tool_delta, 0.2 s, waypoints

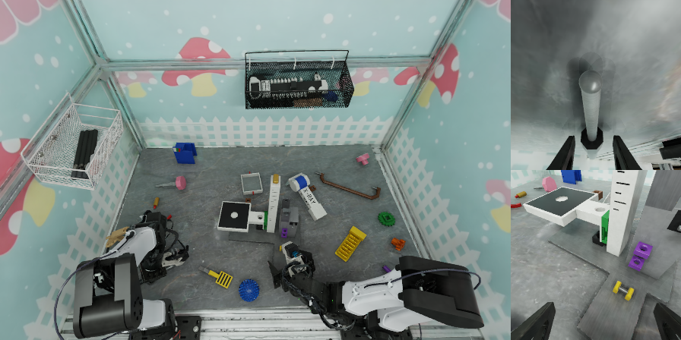R 93 821 308, -41 42 81, 90 1 44, 95. L -341 869 265, -33 93 -19, 48 -1 -87, 39. Camera 892, 0 77 63, 100 0 0

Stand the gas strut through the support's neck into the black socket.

R500500500 L501499500500500500501
